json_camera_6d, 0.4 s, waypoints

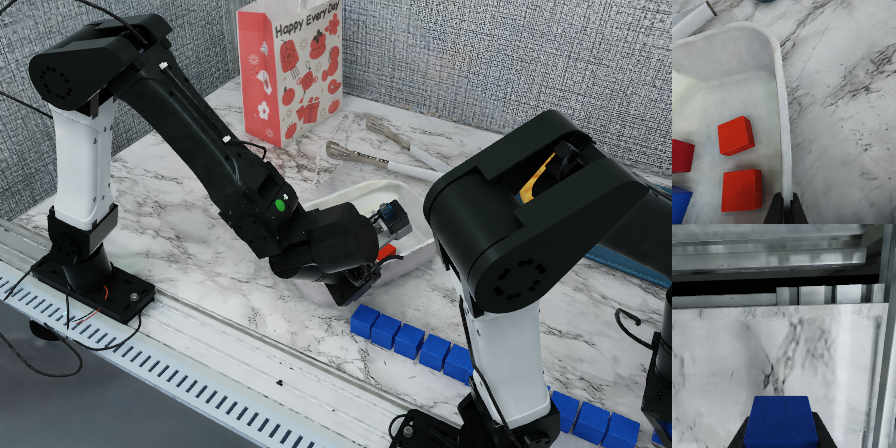R 380 228 658, 19 82 54, -53 55 -65, 30. L 53 64 854, 58 14 80, 47 75 -47, 5. Camera 658, 0 -77 -64
{"right": {"position": [0.380, 0.228, 0.658], "rotation": [0.828, 0.163, -0.537, -0.528, 0.552, -0.646], "gripper": 0.030}, "left": {"position": [0.053, 0.064, 0.854], "rotation": [0.666, -0.650, -0.365, 0.471, 0.746, -0.471], "gripper": 0.005}}

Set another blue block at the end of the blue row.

{"right": {"position": [0.372, 0.258, 0.686], "rotation": [0.852, 0.152, -0.500, -0.493, 0.554, -0.671], "gripper": 0.014}, "left": {"position": [0.052, 0.064, 0.854], "rotation": [0.666, -0.650, -0.365, 0.471, 0.746, -0.470], "gripper": 0.003}}
